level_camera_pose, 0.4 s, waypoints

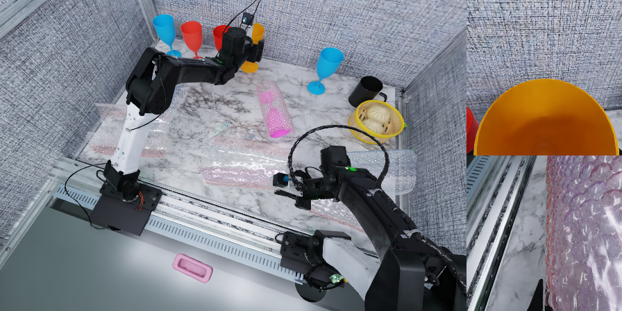R 139 646 187, -69 72 13, 13 -5 99, 2. L 70 537 741, 41 17 90, 91 0 -42, 80. Camera 710, 0 90 44, 100 0 0
R535661297431572513513495599002 L517634435541517590591500458080

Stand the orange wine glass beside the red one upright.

R536663294434575508513500599000 L517634435541517590591500458066
